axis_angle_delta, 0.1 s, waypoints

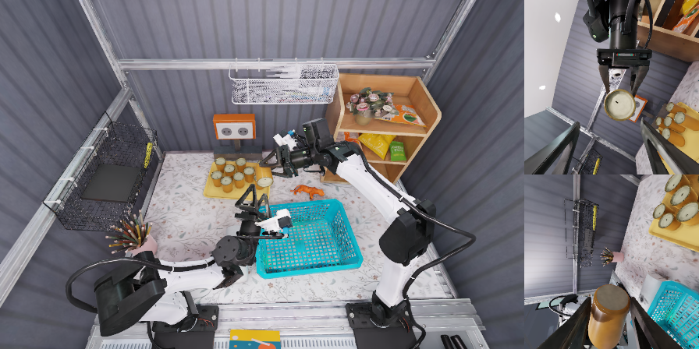R 363 46 316, 2 93 -37, 21 -36 -91, 50. L 270 71 309, 93 -23 30, 20 -39 -90, 78. Camera -123 60 873, 63 0 -77, -2 -100 -1

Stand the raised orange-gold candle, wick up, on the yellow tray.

right position: -0.2 0.9 1.4; rotation: 0.83 0.30 0.47 3.3; gripper: 1.2
left position: 0.9 -1.0 0.6; rotation: 1.00 -0.05 -0.02 3.5; gripper: 7.8
